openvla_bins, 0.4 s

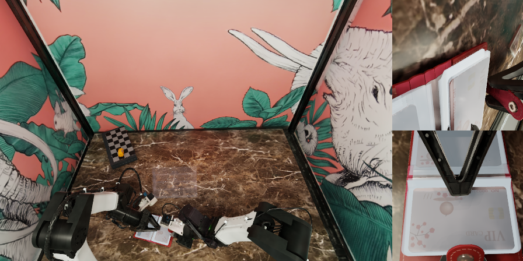R -87 401 823, -66 37 65, 25 -71 66, 21. L -159 388 833, 79 53 32, 58 -47 -66, 16. Camera 893, -2 -69 -73

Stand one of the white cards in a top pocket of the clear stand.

128 128 128 128 128 128 29 128 128 128 128 128 128 44
